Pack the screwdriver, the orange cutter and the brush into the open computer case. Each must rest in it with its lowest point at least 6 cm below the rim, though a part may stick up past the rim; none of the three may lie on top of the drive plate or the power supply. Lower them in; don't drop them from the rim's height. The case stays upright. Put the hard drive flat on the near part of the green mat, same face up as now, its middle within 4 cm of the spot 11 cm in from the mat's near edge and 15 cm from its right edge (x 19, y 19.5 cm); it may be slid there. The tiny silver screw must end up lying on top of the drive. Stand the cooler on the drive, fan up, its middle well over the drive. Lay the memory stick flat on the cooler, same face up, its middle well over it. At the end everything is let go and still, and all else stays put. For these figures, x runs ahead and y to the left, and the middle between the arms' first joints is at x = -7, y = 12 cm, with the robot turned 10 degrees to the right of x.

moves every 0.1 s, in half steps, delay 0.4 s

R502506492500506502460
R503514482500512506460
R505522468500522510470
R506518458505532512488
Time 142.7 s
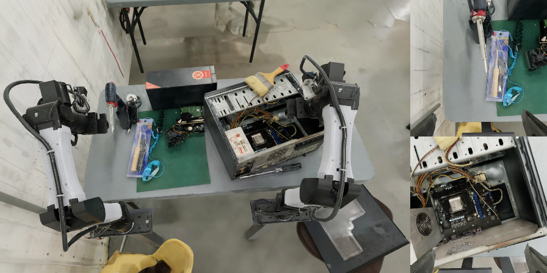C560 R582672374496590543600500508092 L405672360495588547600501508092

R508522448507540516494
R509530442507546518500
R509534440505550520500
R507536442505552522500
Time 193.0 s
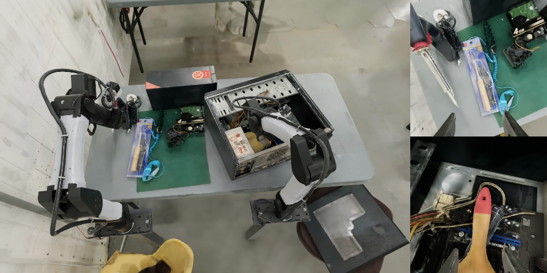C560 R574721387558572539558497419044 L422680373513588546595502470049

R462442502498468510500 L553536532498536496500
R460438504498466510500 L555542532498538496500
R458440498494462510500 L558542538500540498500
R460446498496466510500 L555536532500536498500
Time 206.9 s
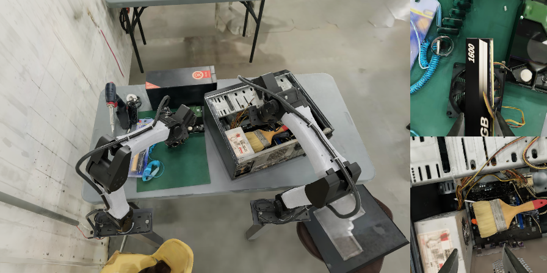C560 R547684376492591540598500520044 L466729384485588544592496539031

L488530491497498514490
L488530491497498514490
L488530491497498514490
L490524492499498512490
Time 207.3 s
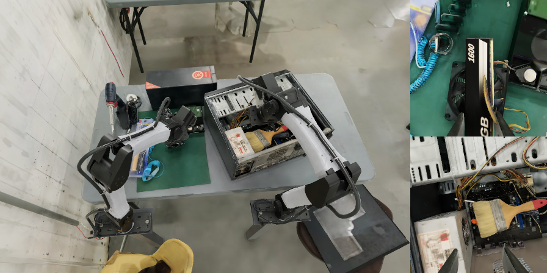C560 R547684376492591540598500520044 L466731384485589544592496539031

L492512496500500508490
L496502500
hold
hold
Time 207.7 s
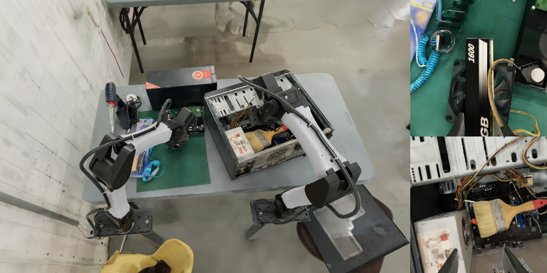C560 R547684376492591540598500520044 L465734383482589543592500539031

hold
hold
L500498500498500500540
L500496500498500500540
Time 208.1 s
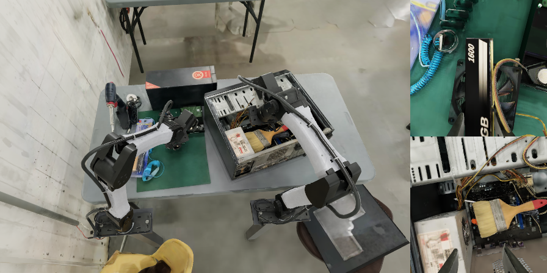C560 R547684376492591540598500520044 L464734383479588543592502540031

L502496500500500500540
L502496500500500500523
L499496512490510496513
L497496526480518493500
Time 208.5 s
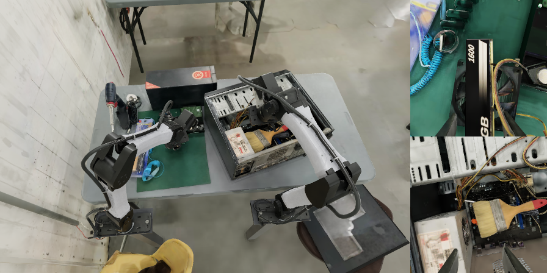C560 R547684376492591540598500520044 L464734383479588543592502540069

L500494538473524489500
L504488546475526485500
L508488536479524487500
L511492524487518489500
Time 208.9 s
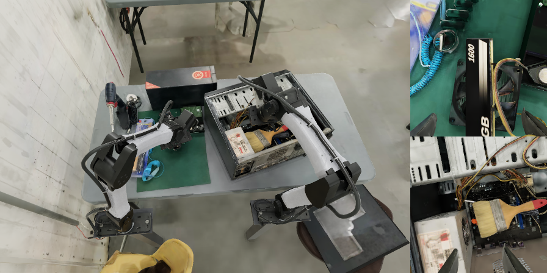C560 R547684376492591540598500520044 L464735383479589540593505537091

L513498515494512490500
L511500512498508490500
L509502512500504492500
L507504512500502492500
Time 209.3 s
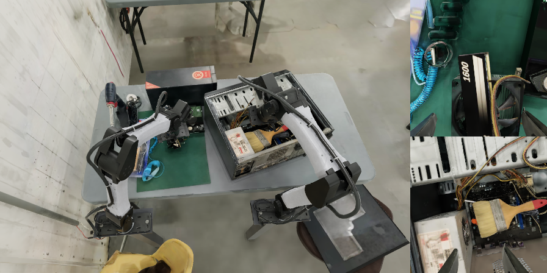C560 R547684376492591540598500520044 L462736387484594531595506529091

L502508508498502494500
L502512506498502494500
L500508504498502494500
L498506500496502494500
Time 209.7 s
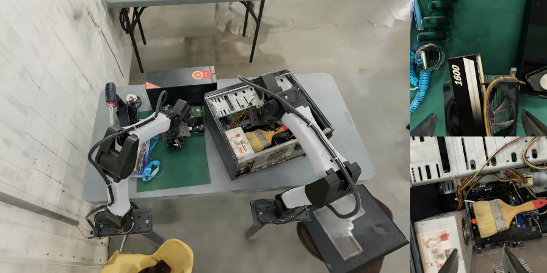C560 R547684376492591540598500520044 L463737388487594531597505526091

L498504500496500494500
L498504500496500494500
L498504500496500494500
L498504502496500494500
